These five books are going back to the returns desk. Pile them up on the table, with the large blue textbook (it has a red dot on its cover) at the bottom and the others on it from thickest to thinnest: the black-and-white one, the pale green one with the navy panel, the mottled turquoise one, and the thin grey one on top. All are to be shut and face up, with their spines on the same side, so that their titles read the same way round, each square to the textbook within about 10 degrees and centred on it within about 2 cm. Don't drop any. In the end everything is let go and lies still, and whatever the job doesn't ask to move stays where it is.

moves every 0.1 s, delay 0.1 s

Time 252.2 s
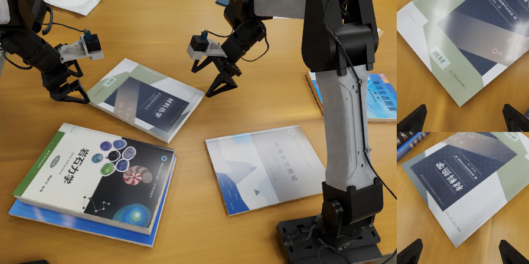C553 R514631384440576476462500593095 L442630372543588518538500408095

hold
R500498501
R500498501
R500498501
R500498501
R500498501
R500497501
R500498501
R500497501
R500497501
R500497501
R500497501
R500508501 L499509501
R500517501 L499518501
R500523500 L499523502
R498523500 L501524503
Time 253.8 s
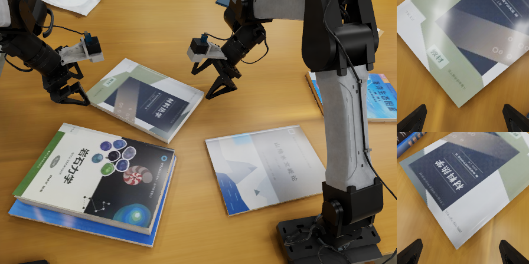C553 R514633384440576476462500593095 L442633372543588518538500408095

R496522500 L503523505
R495522500 L504522504
R496522499 L505520504
R495522498 L505518503
R494523496497499498500 L505517502
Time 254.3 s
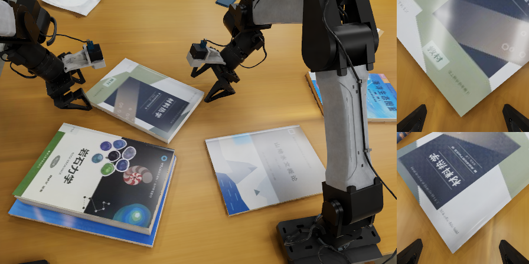C553 R514636385439576479464496593095 L442637373543588520539502408095

R496524495496499498500 L505518499497500500500
R498527494496499497500 L504519497496500501500
R500526495496500497500 L504517497496500501500
R500523495496500497500 L504514497497500500500
R500522494496499497500 L504511498
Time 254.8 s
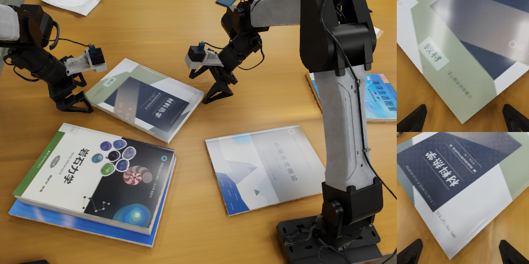C553 R513638385439576479463496593095 L442640373542589519539501408095

R500521494496499497500 L504510498
R500521494496499497500 L504510498
R500521494496499497500 L504509498
R500518495496499497500 L504509498
R500510497 L503506498
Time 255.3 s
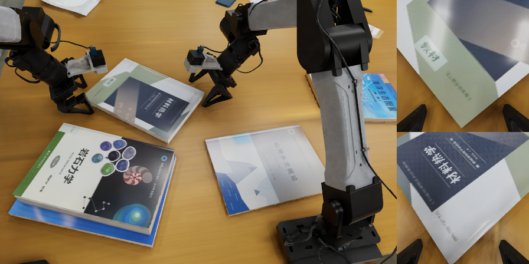C553 R513642384440577476463500593095 L442642373542589518539500408095

R500503500 L502503499
R500503500 L501503498
R501503500 L501503498
R501503500 L501503498
R501502500 L501503498
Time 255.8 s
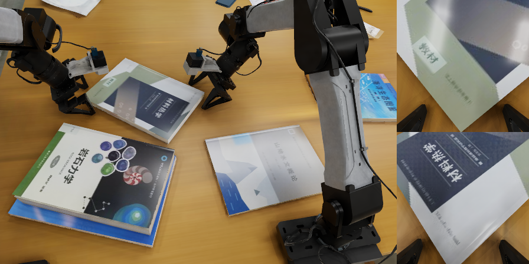C553 R513642384441577476463501593095 L443642374542589518539501408095

R501502500 L501503498
R501502500 L501502498
R501502500 L501502498
R501502500 L501502498
R501502500 L501502498
R500502500 L501502498
R500502500 L501502498
R492498497501500500500 L509499501
R483495493 L518497503
R480495492 L522497504
R479495492 L520497505
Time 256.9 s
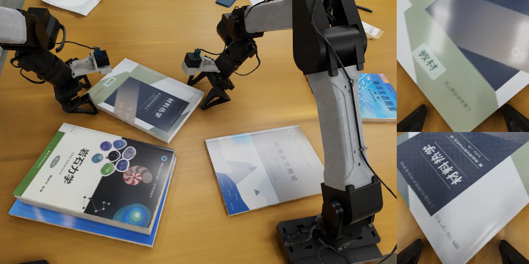C553 R510642383442577475463501593095 L447642374543588518538500408095

R483489496501500504500 L515492503500500498500
R485484498501500506500 L514488502501502496500
R486484498502500506500 L514488501501502496500
R487484498502500506500 L513488501501502496500
R488485497501499506500 L513488501501502496500
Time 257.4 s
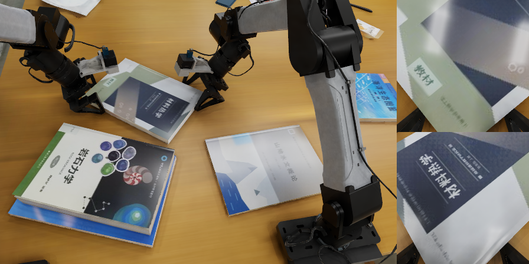C553 R508642382442578476463501593095 L449642375542589518539500408095

R488485497501499506500 L513488501501502496500
R488485497501499506500 L513488501501502496500
R488484497501499506500 L513488501501502496500
R481484497502498509500 L523489500501504492500
R474484497503497512500 L533490498502507489500
R469481496503496514500 L539488497502508487500
R465478495503495516500 L544485496502509484500
R467476496503496516500 L542483498503509485500
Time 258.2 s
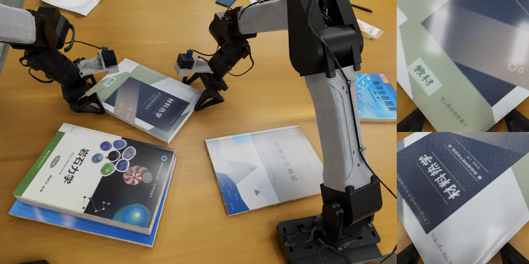C553 R508642382442578476463501593095 L449642375542589518539500408095

R468473497503496517500 L539480501504508486500
R466465497503496518500 L540472503505508485500
R464456497503496519500 L542463505507509484500
R465449497503496519500 L542456505507509484500
R465442496503496519500 L542449505507509484500
R465436496503496519500 L542443505507509484500
R465437497504496519500 L542444506508509484500
R465433499505496520500 L542440507509509484500
R465435501505496520500 L541442510511508484500
R465437503506496521500 L541443511512508484500
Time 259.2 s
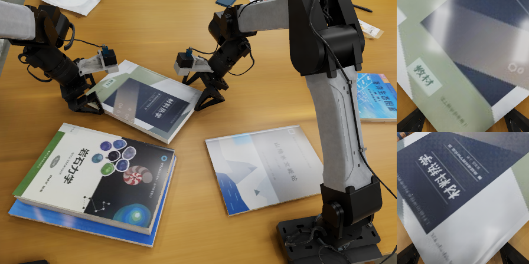C553 R508640380443578473463505593095 L449640372542590513539495408095

R464439505507496521500 L541444513513508483500
R465441505507497521500 L541444514513509483500
R465441505507497521500 L541444515514509483500
R465442505507497521500 L541444515514509483500
R465442506508497522500 L541444515514509483500
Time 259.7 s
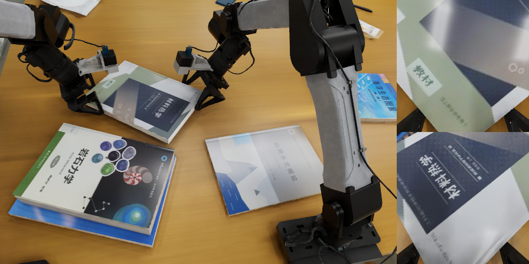C553 R508639380443578473463505593095 L449640372542590512539494408095

R465442506508497522500 L541444515514509483500
R467429510510497525500 L540427522519508484500
R467429510510497525500 L540427521519508484500
R467430510509497524500 L540428521519508484500
R467434509509497524500 L540431520518508484500
R467438508508497524500 L540434519517509484500
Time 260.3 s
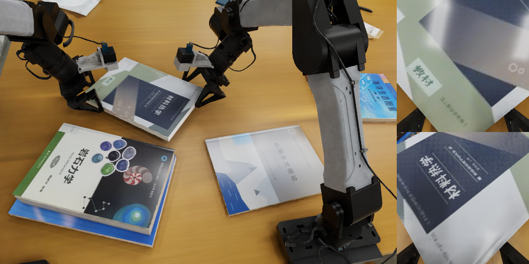C553 R508636381443578474463503593095 L449638373542590513539495408095

R467440507507497523500 L540436518517509484500
R467440507507497523500 L540436518517509484500
R467441506507497523500 L540437518517509484500
R467441506507497523500 L540437518517509484500
R467441507507497523500 L540437518517509484500
R467441507507497523500 L540437518517509484500
R467441506507497523500 L540437518517509484500
R467441506507497523500 L540437517517509484500
R467441506507497523500 L540437518517509484500
R500500500500500500500 L500500500500500500500
hold
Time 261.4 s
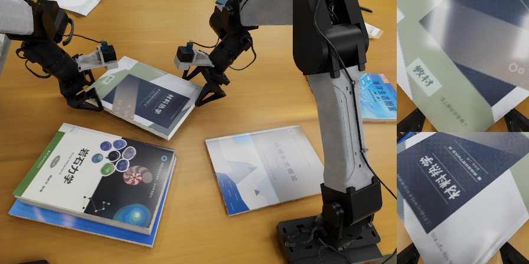C553 R508636381443578474463503593095 L449638373542590513539495408095

R499498500 L502498500
R499496500 L504491504503501498500
R503496502 L503488505504501498500
R504496503 L503488505504501498500
R503496502 L503488505504501498500
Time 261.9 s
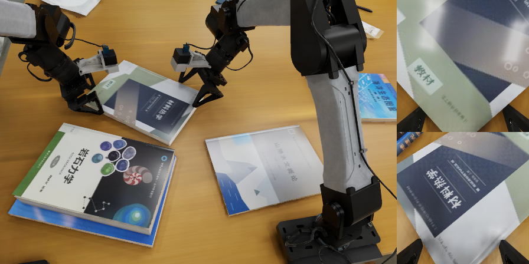C553 R506636380443578475461501592095 L448640372541590512539494408095

R502497501 L503488505504501498500
R502497501 L503488504504501498500
R501498500 L503488504503501498500
R505497501 L498488501503501498500
R510497503 L493488499503501499500
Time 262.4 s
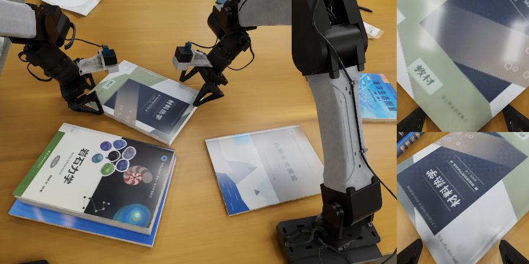C553 R507636381442577475462502592095 L448640372541590512540494408095

R515496506 L488487497503501499500
R516496508 L484487496
R510485506 L487478496
R504475503 L488470497
R500463501 L489460498
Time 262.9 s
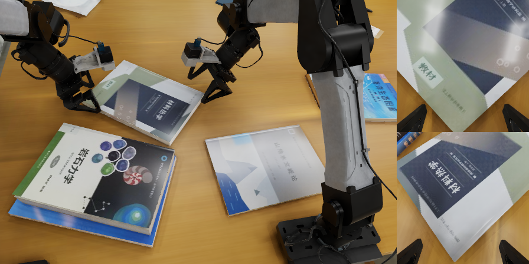C553 R512634383441577475464503593095 L448636370544589512537494407095

R499454499 L490451501
R499462498 L490460503
R500472496 L489475500
R501482495 L489491497499498502500
R500486497 L489498497498498503500
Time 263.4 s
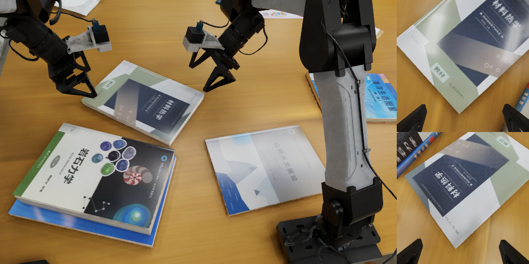C553 R512625383442577474464505593095 L448624371545588513536495407095

R499487500503499501500 L489498499499498503500
R499487501503499501500 L488498500500498503500
R498488501504499501500 L489497501500498503500
R498490501503499501500 L492497502501499503500
R499494501 L495497502
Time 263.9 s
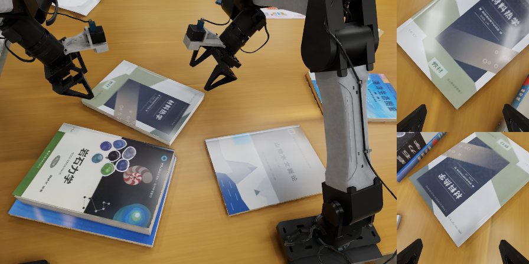C553 R513622383442577475463503593095 L446624370544589512538494408095

L498497503
R499502500 L499497503
R499503500 L500497502
R499503500 L500498501
R499503500
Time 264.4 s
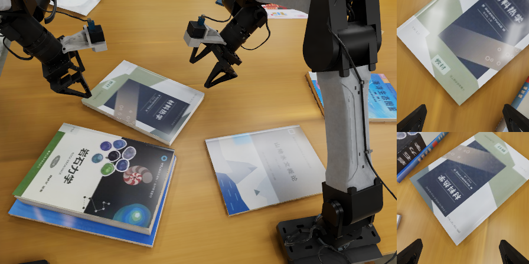C553 R512621383441577475463501593095 L445623371542590513538496408095

R500503500
R500503500
R500503500
R500503500
R501503500
R500503500
R501503500
R500503500
R501503500
R501503500
R500503500
R503509500 L500503500501500500500
R505514500 L499506500502500501500
R507517500499500501500 L498508500502499502500
R508519500 L498509498502499502500
R507518501 L497508498502499503500
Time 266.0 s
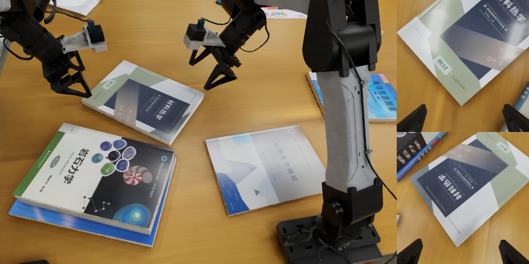C553 R512624383442577474462502592095 L445624371542590515538498408095

R506516502 L497508497502499502500
R506515501500501502500 L497507498502499502500
R506515500 L497508498
R506514500 L497507498501499502500
R504508502 L497507498
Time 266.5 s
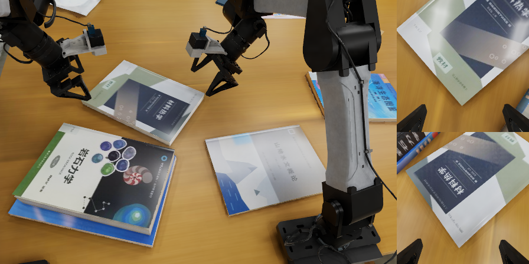C553 R514628382441577474462502592095 L444626371540590518538501408095

R502505502 L498506497
R502504500 L498505497
R502504499 L499504496
R502504499 L499504496
R502504499 L499503497
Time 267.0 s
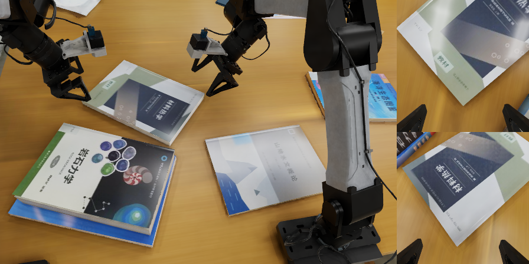C553 R514629383441577475462500592095 L443627371540590518539502408095

R502503499 L499502499
R501502500
hold
hold
hold
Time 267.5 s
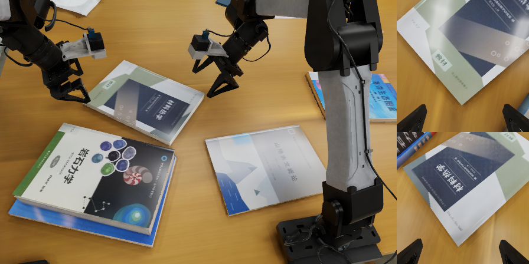C553 R515629383440576475462501593095 L443627371539590518539502408095

R500511500 L499512499498499501500
R499518500500499500500 L498522498497498501500
R499523500 L497529498497498501500
R499522501500498499500 L496531498496498501500
R499515502 L497529500496499501500
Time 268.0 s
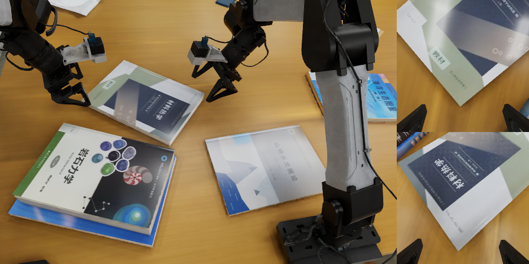C553 R515635383440576474462502592095 L443631370538591518540502408095

R497511501 L500529501496499501500
R496509501 L503529500496499500500
R495509500 L504528499496499500500
R496510499 L504527499496499500500
R495510498 L505526499496500500500
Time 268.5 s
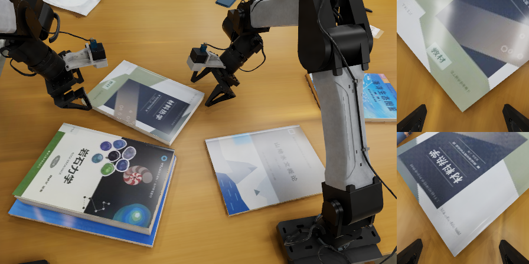C553 R515639384440576474461500592095 L442635371537591519542502409095

R494510497 L506526499496500500500
R493509497 L506525498495500500500
R494506497 L504523497495500500500
R496504498 L503521496495500500500
R497502498 L502519496496501500500
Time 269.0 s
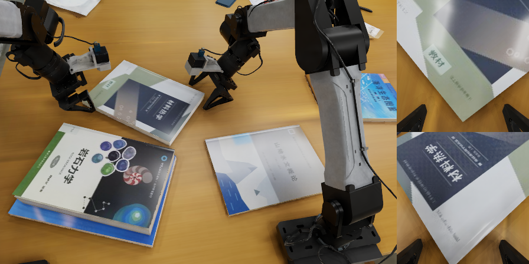C553 R513641383440576475461499592095 L444637372537591519542502409095

R498502498 L502518496496501500500
R498502498 L502519495495501500500
R498502498 L502518495495501500500
R498502498 L502516496496501500500
R498501498 L502508498
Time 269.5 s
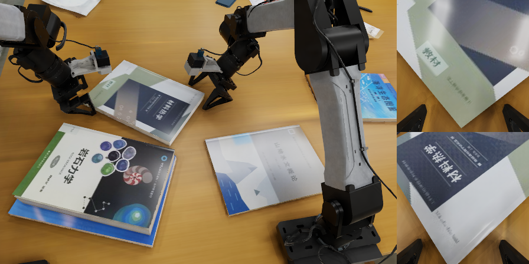C553 R513642383440576474461500592095 L444641371537591516542499409095

hold
hold
hold
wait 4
R494500497 L507499503
R486500494 L515499505
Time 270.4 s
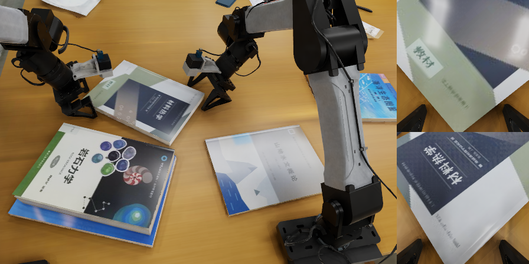C553 R512642383441576474461501592095 L444642370537592516541499409095

R482499492 L518499507
R480499492 L518499507
R483493494501499501500 L514494506500499498500
R486487497502499503500 L517489503501501495500
R488488497502499503500 L516489502501501495500
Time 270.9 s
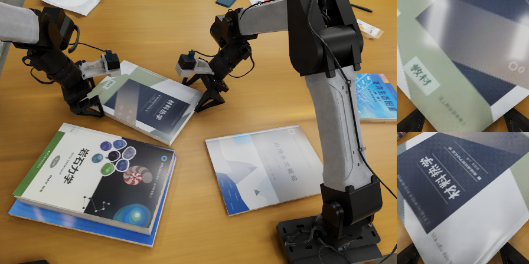C553 R508642381440576474461501592095 L449642372536592515541499409095

R488488497502499503500 L515490502501502495500
R488488497502499503500 L515490502501502495500
R488488497502499503500 L515490502502503495500
R488488497502499503500 L515490503502503495500
R488488497502499503500 L515490503502503495500
R481488496502498506500 L524491502502505492500
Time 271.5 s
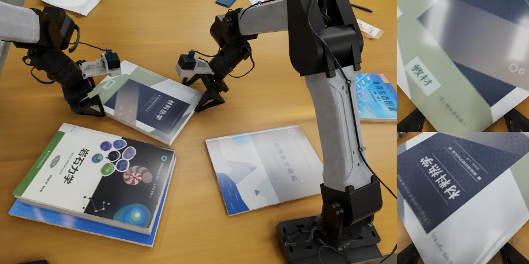C553 R508642381440576474461501592095 L449641372536592515542498409095

R474487496503497509500 L533492501503507488500
R470485496503496511500 L538491500503508486500
R466482494503495513500 L544489500503510484500
R467479495503496514500 L542486502505509484500
R467476496503496514500 L540483505506509485500
R466468496503496515500 L541475507507509484500
R464459496503496517500 L542467509509509483500
R464452496503496517500 L542460509509509483500
R464445496503495517500 L542453508509509483500
R464440496503495517500 L542448508509509483500
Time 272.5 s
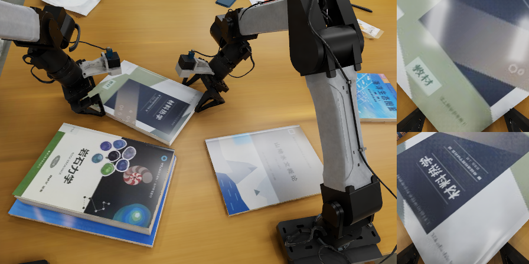C553 R508642381440576474462502592095 L449640372536592514542497409095

R464435497504495517500 L542445508509509483500
R463437498505496518500 L541448509510509483500
R463441498505496519500 L541451509511509483500
R462445498506495519500 L540455509511509483500
R462448498505495519500 L540458508511509483500
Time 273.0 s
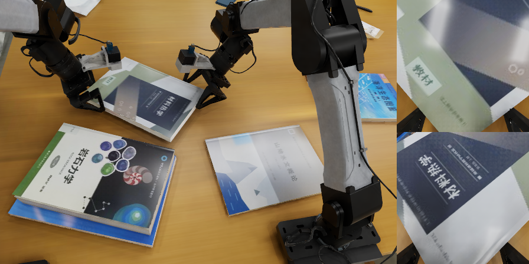C553 R509638380442577473462504592095 L449637372536593512542496409095

R462449498505495519500 L540459509511509483500
R462449499506495520500 L540459510512509483500
R462449500506495520500 L540459510512509483500
R462449500506495520500 L540459510512509483500
R463438502508495522500 L536450511514508484500
R463438502508495522500 L536450511514508484500
R464428504509495525500 L532442512515507485500
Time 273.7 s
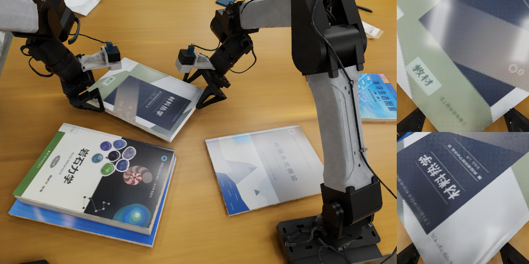C553 R509637380442577473462504592095 L449636371536593512542496409095

R464431504509495524500 L532445512515507485500
R464436504508495524500 L532450512514507486500
R466434503507495525500 L532449511513507486500
R467431502505495525500 L532446510513507486500
R467432502505495525500 L532447510513507486500
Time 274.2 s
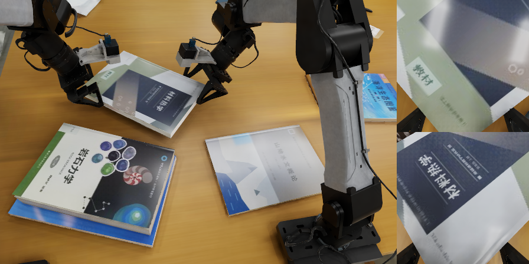C553 R508633381441577474462502592095 L449631371536592514542498409095

R467435502506496525500 L532450510513507486500
R467433500505496525500 L532449508512508486500
R467436499505496525500 L532453507511508486500
R467432498504496525500 L532449506510508486500
R467434499505495524500 L532451506511508486500
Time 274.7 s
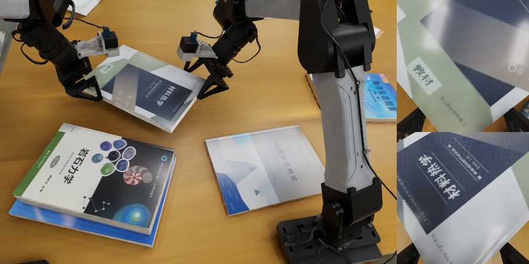C553 R509629381440576474462501592095 L449627372536592515542499409095

R467436499505495524500 L532454507511508486500
R467432498505495524500 L532450506511508486500
R467435498505495524500 L532453506511508486500
R466429497505496524500 L533448505511508485500
R467433497506496524500 L533452505512508485500
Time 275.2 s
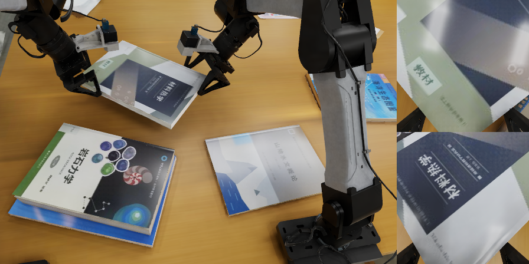C553 R509626382440576474462501592095 L449623372536592515542498409095

R466436497506496524500 L533455505512508485500
R464440487504495524500 L530460495510507486500
R462445477502494523500 L527465486508507486500
R459447464502492523500 L523468473508506485500
R459449469502493523500 L523471478508506485500
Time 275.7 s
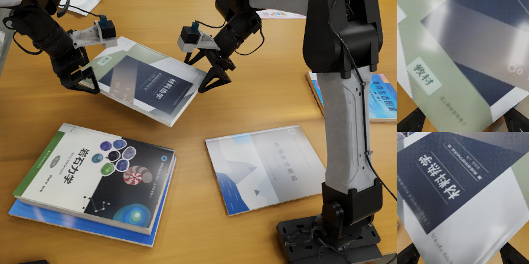C553 R508623378440576474461501592095 L449620368536592515543498410095

R456450467503492524500 L520472477509505485500
R455451467504493525500 L517473478511505485500
R454452459504492525500 L515475470511504485500
R456451469504493525500 L517473480511505485500
R459450483505494526500 L520472496512505485500
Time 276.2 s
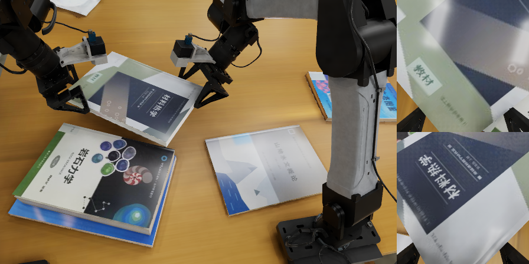C553 R505622364442576470458505591095 L446620353536592513545495411095

R459451482505494526500 L520474495513505485500
R457453471505492526500 L518477481512504485500
R458452471504492526500 L519477481511504485500
R456450468504492526500 L517476478511504485500
R456450468504492527500 L516477479512504485500
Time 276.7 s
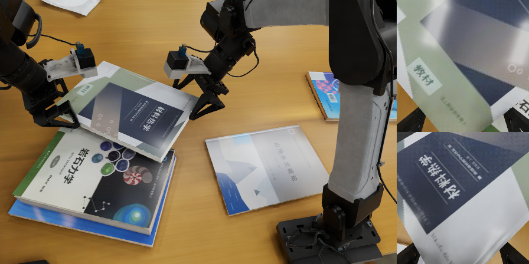C553 R502622356442576470457503590095 L444620344536592516546497411095

R457452473504492526500 L518479484511504485500
R456451470504492526500 L516479480510504485500
R455451468504492527500 L515481479511504485500
R457452473504492526500 L517482484511504485500
R457451470504491526500 L515482480510503485500
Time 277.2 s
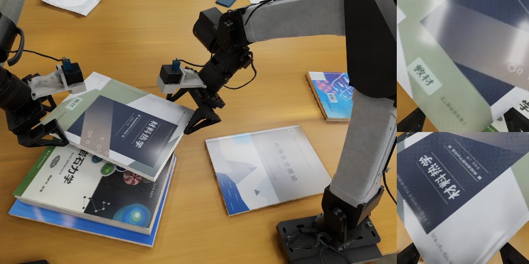C553 R499622344442575468455503589095 L441620331535592516548497412095

R456451470505492526500 L514483480511503486500
R458451474505492526500 L516484484511504486500
R457451470504492526500 L514485479510503486500
R456451469504492526500 L512486479510502486500
R458452474504492526500 L514487484510503486500
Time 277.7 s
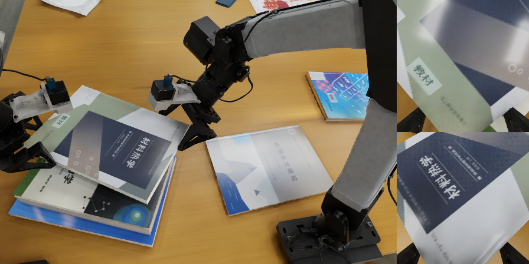C553 R496622334442575468453502588095 L438620320534592518550499413095

R457451472503492526500 L514487480509502486500
R456450471504491526500 L513487479509502486500
R456452471504491527500 L513490479509502486500
R457453474503492526500 L514492481508502485500
R460466484503493525500 L517501494508503485500
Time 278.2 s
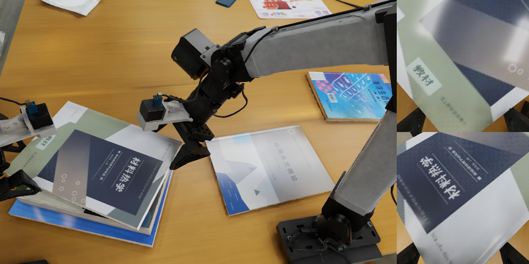C553 R493622323443575466451502587095 L435620307534592519552498415095

R461476493502493524500 L519508502507503485500
R463474499503493525500 L520505508508503485500
R460472503504493526500 L521504511508503485500
R458472503505492528500 L522504511509503484500
R459473504505493525500 L521505509508502485500
